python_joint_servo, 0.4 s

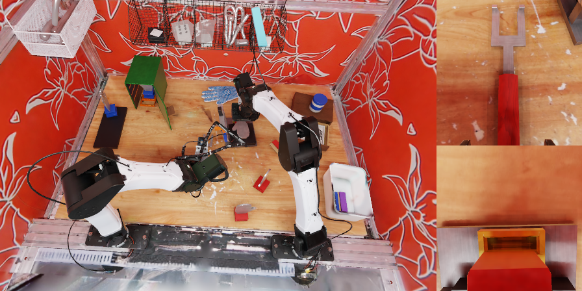R joints 24 134 113 -50 3 17, 490 -93 59, 32 9 -94, 13 -99 -5, 44. L joints -59 96 49 -15 -34 -47, 265 48 57, 68 -3 -74, -5 -100 -1, 50. Camera -118 -13 857, 50 1 -86, 6 -100 2
right.servo_j([0.415, 2.336, 1.978, -0.874, 0.049, 0.298])
right.gripper.move(0.044)
left.servo_j([-1.036, 1.680, 0.853, -0.265, -0.600, -0.827])
left.gripper.move(0.050)

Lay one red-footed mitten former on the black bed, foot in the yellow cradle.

right.servo_j([0.381, 2.453, 2.238, -1.120, -0.047, 0.312])
right.gripper.move(0.000)
